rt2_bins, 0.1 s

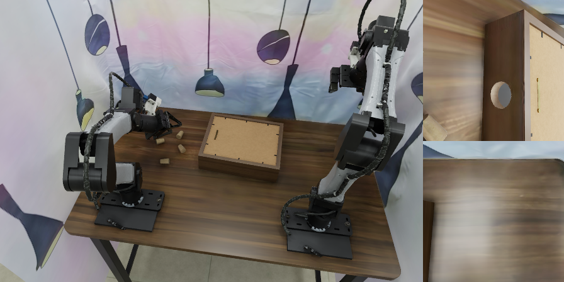R 276 -330 303, 45 1 -89, 1 -100 -1, 93. L 233 198 118, 52 -64 -56, -3 -67 74, 53. Camera -491 -33 860, 67 9 -73, 14 -99 0

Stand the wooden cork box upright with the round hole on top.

0 128 128 128 128 128 128 0 126 119 117 115 138 118 111
